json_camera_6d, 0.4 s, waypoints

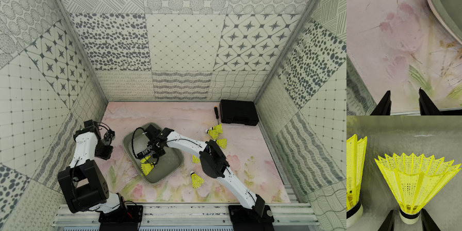R -123 226 919, -37 55 75, -52 -79 33, 36. L -360 215 819, -7 57 82, 96 25 -10, 37. Camera 878, 0 -63 -77
{"right": {"position": [-0.123, 0.226, 0.919], "rotation": [-0.771, 0.267, -0.578, -0.518, -0.791, 0.326], "gripper": 0.036}, "left": {"position": [-0.360, 0.215, 0.819], "rotation": [0.257, -0.781, 0.569, 0.964, 0.247, -0.096], "gripper": 0.037}}

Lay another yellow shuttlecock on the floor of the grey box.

{"right": {"position": [-0.099, 0.174, 0.847], "rotation": [-0.767, 0.261, -0.586, -0.512, -0.800, 0.314], "gripper": 0.036}, "left": {"position": [-0.359, 0.215, 0.819], "rotation": [0.257, -0.780, 0.571, 0.964, 0.248, -0.095], "gripper": 0.038}}
